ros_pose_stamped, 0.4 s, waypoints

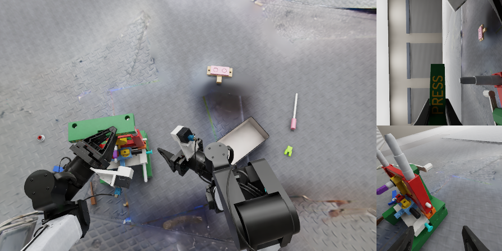R 395 -72 149, 76 59 -27, 56 -80 -19, 63. L 419 53 282, 61 -79 0, 1 1 -100, 18. Camera 165 -64 875, 34 -10 -93, -29 -96 0
right_pose: {position: {x: 0.3949, y: -0.0719, z: 0.1494}, orientation: {x: -0.775, y: -0.182, z: -0.549, w: 0.254}}
right_gripper: {position: 0.0629}
left_pose: {position: {x: 0.4185, y: 0.0525, z: 0.2818}, orientation: {x: -0.226, y: 0.670, z: -0.668, w: 0.233}}
left_gripper: {position: 0.0181}

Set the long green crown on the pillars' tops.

left_pose: {position: {x: 0.4178, y: 0.0538, z: 0.2763}, orientation: {x: -0.228, y: 0.670, z: -0.668, w: 0.229}}
left_gripper: {position: 0.0000}
